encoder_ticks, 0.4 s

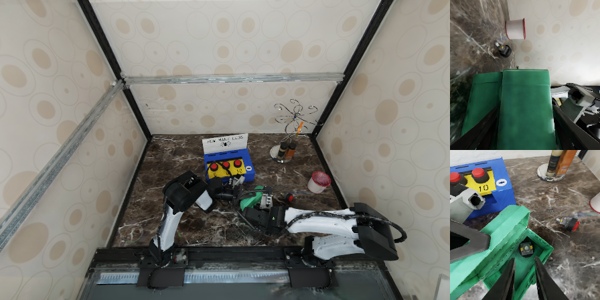R joints 71 75 40 -42 47 73, 191 -125 111, 73 -9 -68, -13 -99 -1, 29. L joints -41 124 41 78 56 -84, 230 -80 105, -13 -99 -5, -6 -4 100, 76. Camera -135 40 883, 65 1 -76, 0 -100 -1
2853,2904,2506,1572,2579,2878,29,1580,3456,2518,2938,2688,1092,76

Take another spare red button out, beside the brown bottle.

2817,2934,2448,1692,2579,2831,28,1580,3456,2518,2938,2688,1092,66
